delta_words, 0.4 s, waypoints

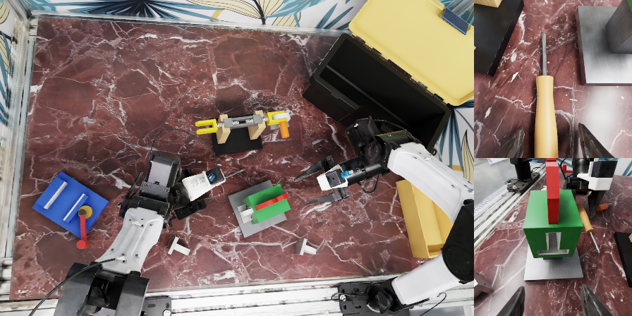R 297 760 122, -83 45 -32, -36 0 93, 55. L 61 839 127, 62 74 25, 41 -3 -91, 55. Camera 857, 17 96 24, 98 -17 0

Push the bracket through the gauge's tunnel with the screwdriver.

R right 0 tipaway 0 open 1 L down 4 away 8 tipaway 1 ccw 2 tipleft 1 close 1
